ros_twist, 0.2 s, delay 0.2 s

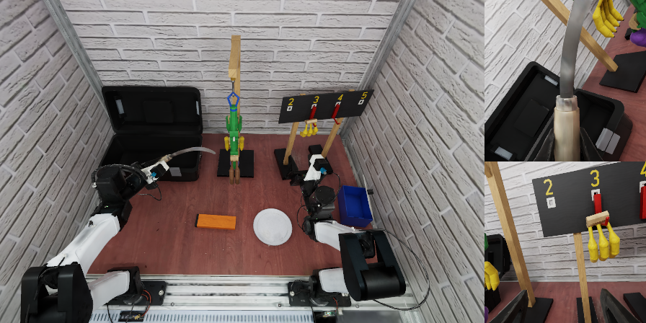R 383 -252 261, 96 17 20, 20 -97 -15, 73. L 366 236 255, 86 -50 -13, -42 -53 -74, 22. Camera -140 -39 904, 62 -1 -79, 0 -100 1

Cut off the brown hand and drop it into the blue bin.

right_twist: {linear: {x: -0.066, y: 0.092, z: -0.059}, angular: {x: 0.03, y: 0.40, z: -0.05}}
right_gripper: {position: 0.074}
left_twist: {linear: {x: 0.000, y: 0.000, z: 0.000}, angular: {x: 0.00, y: 0.00, z: 0.00}}
left_gripper: {position: 0.000}
